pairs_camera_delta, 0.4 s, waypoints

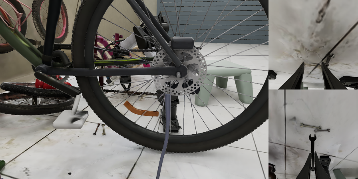R 117 -230 1817, 1 95 31, 100 0 -2, 7. L -41 5 1318, 15 94 29, -5 -29 96, 42. Camera 470, 0 -95 -32

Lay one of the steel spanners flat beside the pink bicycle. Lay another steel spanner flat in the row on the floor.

R: position x=-45 y=-65 z=-150 rotation rx=+13.8 ry=-17.4 rz=+4.1 grip=-7 | L: position x=-23 y=+16 z=-83 rotation rx=-0.5 ry=-16.0 rz=-3.0 grip=+1
